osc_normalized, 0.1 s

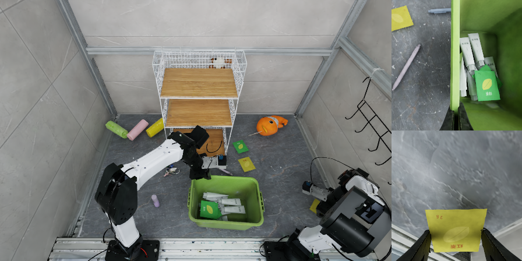R 150 -467 50, 0 0 -100, 73 -68 0, 62. L 240 13 157, -12 -49 -86, -99 6 11, 3. Camera -129 59 883, 65 1 -76, 1 -100 0

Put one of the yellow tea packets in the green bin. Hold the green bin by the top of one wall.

[0.000, 0.000, 0.000, 0.000, 0.000, 0.000, 0.51, 0.000, 0.000, 0.000, 0.000, 0.000, 0.000, 1.00]
